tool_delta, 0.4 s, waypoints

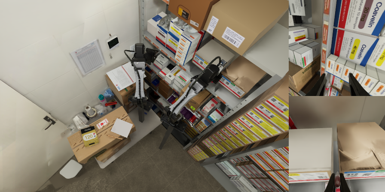R 475 909 621, 72 34 60, 64 0 -77, 10. L 85 957 798, 69 40 60, 19 -90 39, 40. Camera 1407, 0 90 44, 100 0 0

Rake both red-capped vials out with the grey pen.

R484501484500500500490 L500500500500500500501
